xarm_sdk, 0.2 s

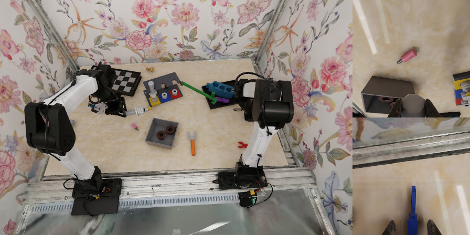R 294 -450 24, -9 -61 -78, -98 17 -2, 36. L 302 195 123, 0 -27 -96, 100 -2 1, 27. Camera -183 -39 834, 53 0 -85, -5 -100 -3
right.set_servo_cartesian([294.0, -450.2, 23.8, -178.4, -38.3, -100.9])
right.set_gripper_position(322)
left.set_servo_cartesian([302.4, 194.7, 123.5, 179.5, 15.9, 88.9])
left.set_gripper_position(245)

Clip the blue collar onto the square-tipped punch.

right.set_servo_cartesian([293.0, -450.0, 16.0, -180.1, -38.0, -99.8])
right.set_gripper_position(0)
left.set_servo_cartesian([302.5, 194.9, 123.6, 179.4, 15.9, 88.9])
left.set_gripper_position(0)
